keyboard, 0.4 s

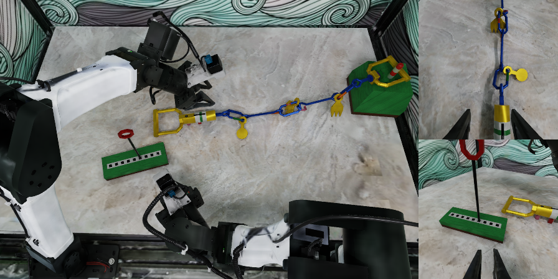R -113 611 177, -54 26 80, 83 1 56, 12. L -12 584 402, 71 69 14, 15 5 -99, 46. Camera 698, -2 91 42, 100 2 0

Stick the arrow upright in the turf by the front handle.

R> x1 L> d5 r23 w12
